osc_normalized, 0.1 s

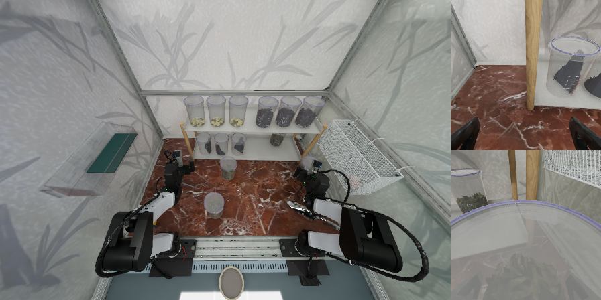R 361 -409 134, 91 -31 -26, -32 -95 0, 87. L 402 300 170, 97 4 -26, 4 -100 0, 93. Camera -53 61 802, 64 0 -77, -1 -100 0

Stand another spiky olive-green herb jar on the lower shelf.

[0.085, 0.047, 0.079, 0.002, -0.017, 0.025, 0.00, 0.000, 0.000, 0.000, 0.000, 0.000, 0.000, -1.00]
